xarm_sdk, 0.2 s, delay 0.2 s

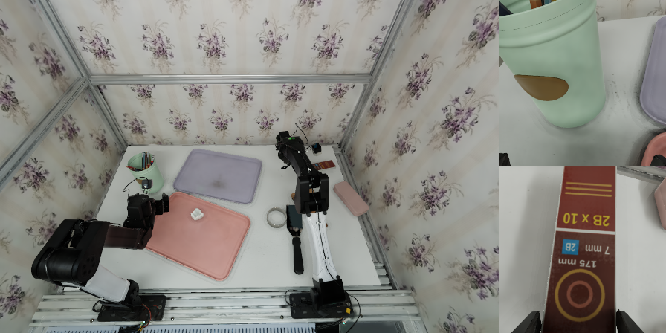R 544 -342 66, 20 -65 -73, -95 -31 2, 48. L 384 323 92, 90 22 -37, 16 -97 -20, 90. Camera -138 -63 878, 65 -2 -76, -2 -100 1
right.set_servo_cartesian([543.5, -341.8, 66.1, 178.8, -42.7, -71.3])
right.set_gripper_position(455)
left.set_servo_cartesian([383.9, 322.8, 91.5, -151.0, -65.3, -17.4])
left.set_gripper_position(850)

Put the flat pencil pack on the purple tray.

right.set_servo_cartesian([543.8, -341.9, 71.9, 180.2, -42.9, -72.4])
right.set_gripper_position(368)
left.set_servo_cartesian([384.0, 322.8, 91.6, -151.0, -65.3, -17.4])
